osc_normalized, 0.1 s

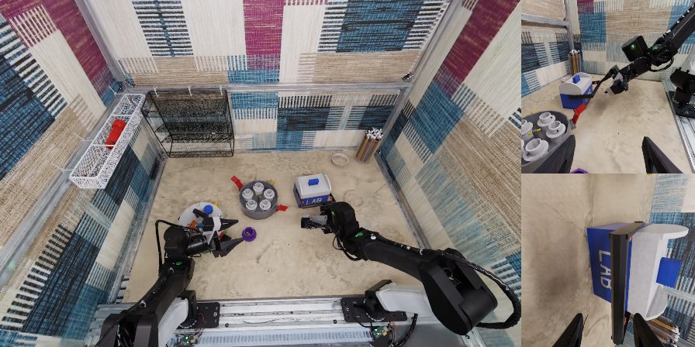R 332 -188 90, 81 15 -56, 56 5 83, 45. L 206 137 195, 31 -95 0, -95 -31 0, 64. Camera -113 60 882, 63 -1 -78, -3 -100 -1

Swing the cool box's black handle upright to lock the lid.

[0.002, 0.001, 0.003, -0.004, -0.007, 0.002, 0.02, 0.000, 0.000, 0.000, 0.000, 0.000, 0.000, -0.38]
